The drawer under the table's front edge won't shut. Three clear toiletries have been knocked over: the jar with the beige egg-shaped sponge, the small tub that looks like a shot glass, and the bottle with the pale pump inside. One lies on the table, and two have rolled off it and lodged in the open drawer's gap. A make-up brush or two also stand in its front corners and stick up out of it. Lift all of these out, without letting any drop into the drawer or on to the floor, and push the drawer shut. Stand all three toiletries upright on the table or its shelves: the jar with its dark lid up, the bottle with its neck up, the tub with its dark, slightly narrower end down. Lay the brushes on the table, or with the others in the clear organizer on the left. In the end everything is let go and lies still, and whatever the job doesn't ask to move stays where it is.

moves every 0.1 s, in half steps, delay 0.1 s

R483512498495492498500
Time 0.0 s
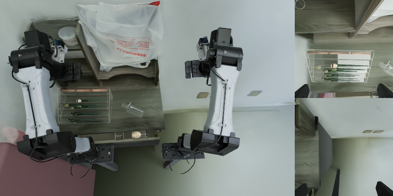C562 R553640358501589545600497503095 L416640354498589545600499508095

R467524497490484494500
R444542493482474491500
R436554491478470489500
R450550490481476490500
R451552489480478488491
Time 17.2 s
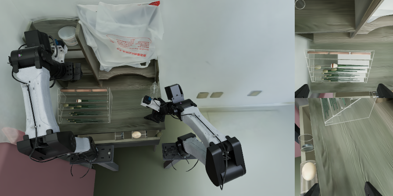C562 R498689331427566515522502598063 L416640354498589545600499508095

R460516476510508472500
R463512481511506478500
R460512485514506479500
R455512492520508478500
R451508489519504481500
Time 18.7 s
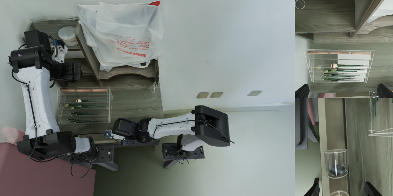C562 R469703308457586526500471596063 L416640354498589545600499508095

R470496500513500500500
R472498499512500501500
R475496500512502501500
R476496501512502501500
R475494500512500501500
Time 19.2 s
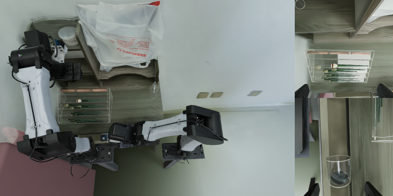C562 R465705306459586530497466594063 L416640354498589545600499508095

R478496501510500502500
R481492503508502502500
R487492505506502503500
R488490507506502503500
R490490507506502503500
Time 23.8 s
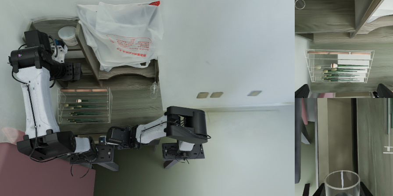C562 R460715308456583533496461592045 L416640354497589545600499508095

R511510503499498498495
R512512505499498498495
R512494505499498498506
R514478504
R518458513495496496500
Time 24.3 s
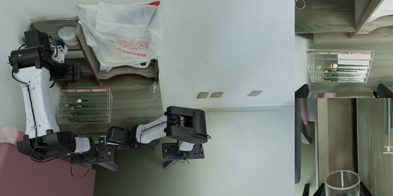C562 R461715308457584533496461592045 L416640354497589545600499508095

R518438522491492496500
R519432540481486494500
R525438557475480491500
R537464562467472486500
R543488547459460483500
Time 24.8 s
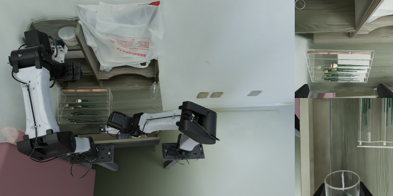C562 R463704318459587526495469595045 L416640354497589545600499508095

R541506530458456484500
R536518517459458486500
R530520500462460488500
R522520491469466494500
R514518488476474497500
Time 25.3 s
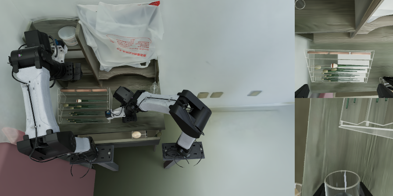C562 R470705330466594505481488597045 L416640354497589545600499508095

R512516485479480500500
R508516485483486502500
R503512485488490504500
R505516484490492503500
R505514484490494503500
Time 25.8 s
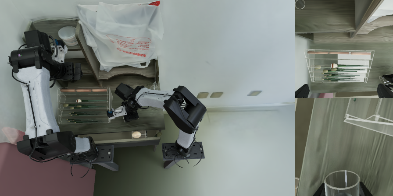C562 R471707330468595495472495596045 L416640354497589545600499508095

R505514484489494501500
R507514483489496501520
R509514482489496501520
R509512484489496501512
R509510484491496500500
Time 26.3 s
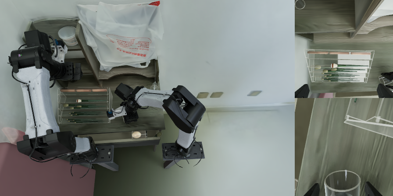C562 R471708331467594495471495595063 L416640354497589545600499508095

R509510482489496501500
R509510482489496501500
R509510484494496489500
R511508483497496477500
R510506485504498464500
R513502486506500456500
R522506486508502451500
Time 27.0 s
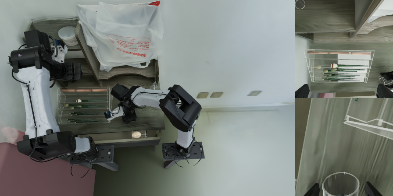C562 R469708331476597497468495595063 L416640354497589545600499508095

R533510489509504445500
R539516488509504441500
R542516489509506441500
R542514489509506443500
R545510490509506445500
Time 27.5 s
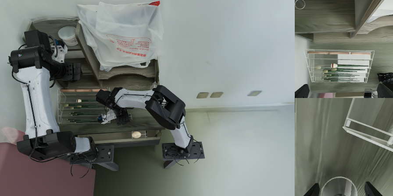C562 R467709331503600507467494594063 L416640354497589545600499508095

R543506491505504459500
R543502491500504470500
R540498490497504481500
R531498490495502487500
R525500491494502489500
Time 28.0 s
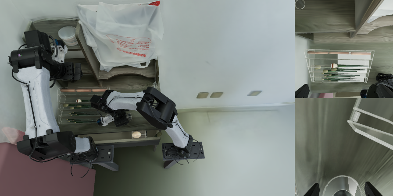C562 R470710330519597512468494594063 L416640354497589545600499508095

R525500491494502489500
R523500492494502489500
R522500491494500489500
R522500491493500490500
R522502491493500490500
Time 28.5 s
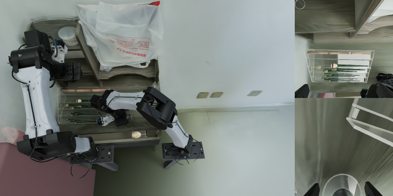C562 R470710331519597513468494595063 L416640354497589545600499508095

R522502491493500490500
R522502491493500490500
R522502491493500490500
R521502489493500490500
R521502489493500490500
R521504489494500492500
R522504491494500492500
R522504491494500492500
R522504491493502490500
R522504491494500492500
R522504491494500492500
R521504489493500490500
R521504489493500490500
R522504491494500492500
R522504491494500492500
R528506494494504492500
R535510497493508490500
R534510496493508490495
R532510492493506490495
R531510490493504490495
R528510490493504490500
R528510490493502490500
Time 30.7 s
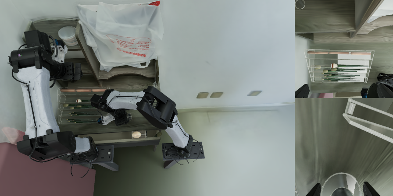C562 R470710331520597512470494595059 L416640354497589545600499508095

R528508490494502492500
R528508490494502492495
R528508490494502492495
R525506491494502492492
R525506491494502492492
R525506491494502492492
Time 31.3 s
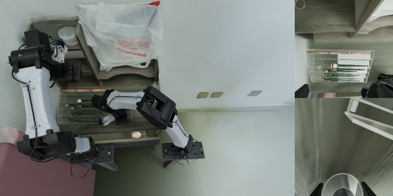C562 R471710331520597512470494595050 L416640354497589545600499508095

R525506491494502492492
R525506491494502492492
R525506491494502492495
R525506491494502492495
R518486495493502495506
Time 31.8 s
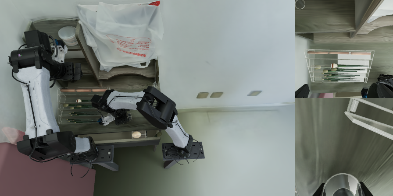C562 R471710331520597512470494595046 L416640354497589545600499508095

R512466498494504497500
R503450501496506509500
R485434501501508524500
R474430502505510543500
R472432503506512554500
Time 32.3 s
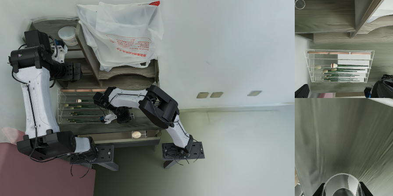C562 R474707331520597509474496596046 L416640354497589545600499508095

R468446503504512559500
R458456506504512563500
R450462508505510565500
R444460509504508568500
R439458512504506572500
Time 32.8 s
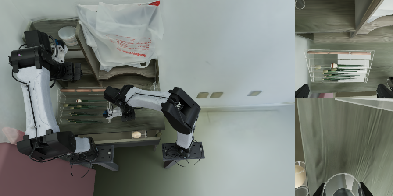C562 R476701330495599509485490598046 L416640354497589545600499508095

R436456516505504574500
R436456516504502575500
R431456516504500575500
R431456516503498578500
R434454517501498579500
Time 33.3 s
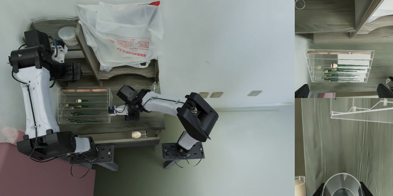C562 R474701331467594508494489599046 L416640354497589545600499508095

R437452518500496581500
R439448517500494581500
R440448516500492581500
R445446516502490580500
R455454513500490577500
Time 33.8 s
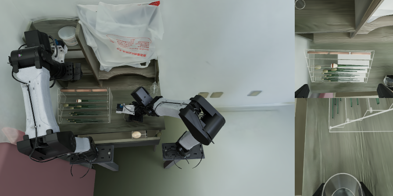C562 R472705331435576504502497600046 L416640354497589545600499508095

R463462511499488571500
R466472509500488559500
R471480504503488544500
R476488501503490532500
R482490500505494522500
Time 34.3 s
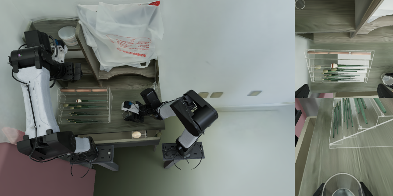C562 R469704333414551499501503600046 L416640354497589545600499508095

R487496500503496514500
R491502500503496510500
R492508502504498507500
R494514501
R496514500
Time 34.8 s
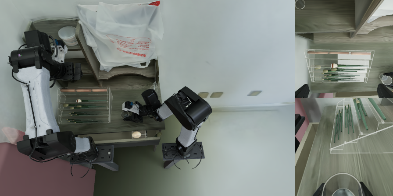C562 R468704333410544498498501600046 L416640354497589545600499508095

R497512499
R499512498
R501512497
R501512497
R501512497
R499512498
R501512497
R501512497
R499512498
R499512498
R501512497
R501512497
R501512497
R499512498
R501512497
R499512498
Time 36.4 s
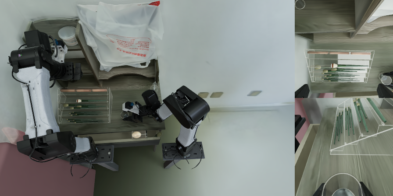C562 R467704333409542498498500600046 L416640354497589545600499508095

R502512499497500495519
R502512499497500495519
R499506498499500498512
R492492502
R489486506506498506500
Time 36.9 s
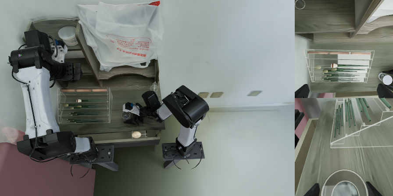C562 R469708332412547497500504600063 L416640354497589545600499508095

R488484507508498507500
R505474509508498507500 L523512497501510502500
R523466508508496507500 L546524494499518503500
R540454508507498510500 L570536490500528504495
R545440503512496514500 L574534490503530505495
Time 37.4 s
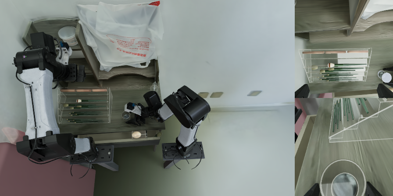C562 R472708333413549499503506600063 L421643354500590543600499501094

R545440495510492515500 L570532492504530507500
R547436491509494518500 L569530493506528506491
R548430488509496520500 L570532495506528506491
R551426485508500523500 L571534494505528504495
R528440485509496520500 L545520499506516503500
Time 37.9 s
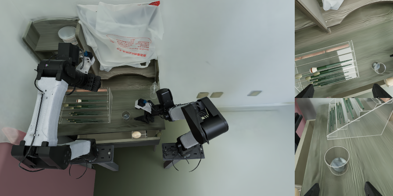C562 R485700335410544506509504600063 L438651350508591541597502477082

R531440490507498521500 L545520499508516502491
R539436497506500524500 L552524495508518502491
R555424505508508528500 L568534487505526502495
R533434498509500522500 L549522494504518500500
R530442498507500521500 L546522494506516499491
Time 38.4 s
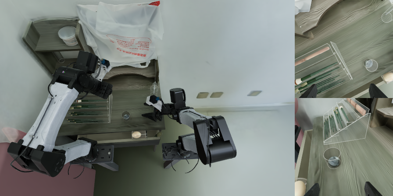C562 R495691337408535517520504598063 L451658348514591539591503459073

R540444506505502522500 L554524492509518500491
R555434523509510525500 L569536481507526501495
R536436517513502520500 L551522489506518499500
R532436522515502519500 L545522492506516499491
R539438531515504519500 L553524488508518498491
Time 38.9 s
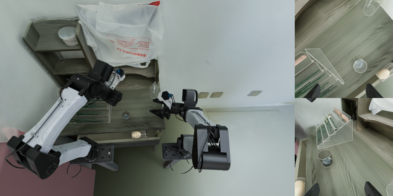C562 R505686340408528526530510595063 L462664344520591537583504445062

R553438544513512520500 L567536478506526499495
R537446535516506517500 L549524485506518499500
R536452533515506515500 L547520486507516496491
R543456543514508513500 L551526482509518495491
R559456559514516513500 L564538471508526498500
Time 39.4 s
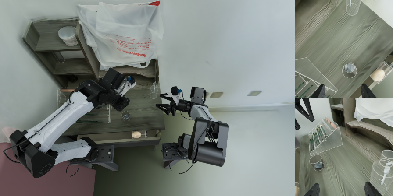C562 R514682347409522536540514591063 L472670339525590535574506432049

R539458545516508509500 L546524480505518497500
R539464543517510507511 L545520483509516495494
R548468552516514505511 L550526478509518495494
R564472566516520505506 L561540461507526496500
R570480565516522501511 L563540456507530496500
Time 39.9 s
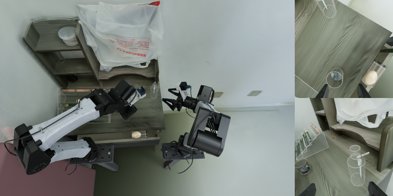C562 R524682355415519549552518584073 L483677332531590532560507420041

R572486559516522496511 L562538458507528496500
R574490558517524493506 L562540458509528495500
R567492550517522489511 L559542453509528495500
R561492542516520487511 L556540452508528494500
R554492535518516486506 L555538450510528493500
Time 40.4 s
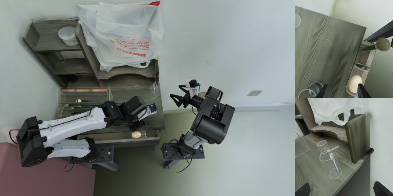C562 R537686364424519563566521573091 L494686320538589525540508409041

R537488528516510487500 L540524472508518494500
R521484523515504490500 L537524476508516494500
R510476519516500492500 L534522480508514494500
R509476518516498492500 L533528473507516496500
R507476514514498493500 L529528473505516497500
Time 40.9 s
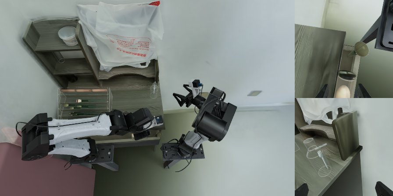C562 R542687366429521568571518568093 L501693312544587521527510404041

R507478514514498493500 L525520482507512496500
R506478515512498493500 L517512493506508494500
R507478514512498493500 L517512498505504497500
R507478512514498493500 L514514501504504498500
R505478513514498493500 L513518500
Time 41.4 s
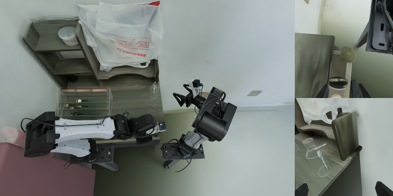C562 R542688366430521568571518568093 L505696308546586519521511403041

R505478513512498493500 L513518500
R505478513512498493500 L514518497504504498500
R505476513514496493500 L512520498504504498500
R505476513515496494500 L509514500
R505476513513496495500 L507510501
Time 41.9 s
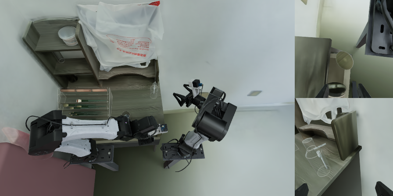C562 R542688366430521568571518568093 L507699307547586519519511402041

R505476513513496495500 L505506502
R505476513515496494500 L503506501
R505476513515496494500 L501506502
R505476513515496494500 L500506500
R505474513515496494500 L498506501
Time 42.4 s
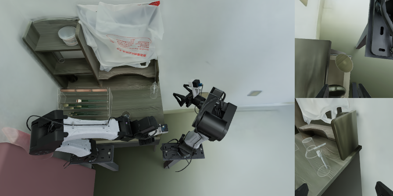C562 R542688366430521568571518568093 L508699307548586519519511402041

R505474513515496494500 L498508501
R504476512513496495500 L498506501
R503478510512496496500 L498508501
R503478510512496496500 L498506501
R503478510512496496500 L498506501
R503478510512496496500 L498506501
R503478510512496496500 L498506501
R502480508512496496500 L498506501
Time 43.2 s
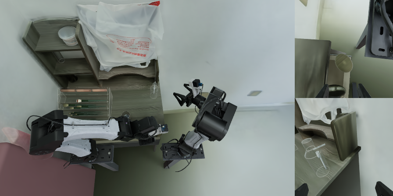C562 R543687367430521568571516568093 L508699307548586519519511402041

R501482506510496497500 L498506501
R499486503508498498500 L501504502
R498488501506498499500
R498490501506498499500
R497490499
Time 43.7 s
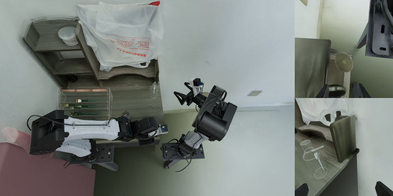C562 R543686368430520569571514569093 L508700307547586519519512402041

R497492499
R497492499
R497492499
R497492499
R496492497
R497492499
R497492499 L515518503
R497492499 L529536507
R496492497 L538550512
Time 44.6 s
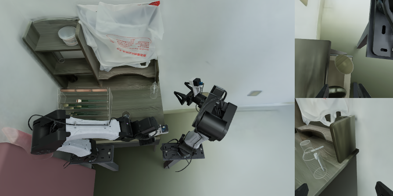C562 R543686368430520569571513569093 L509702308547586520519512402041

R496492497 L543546513
R497492499 L543534513502500492500
R497494499 L541528512502500492500
R497494499 L531508511502500492500
R497494499 L520496508502500492500
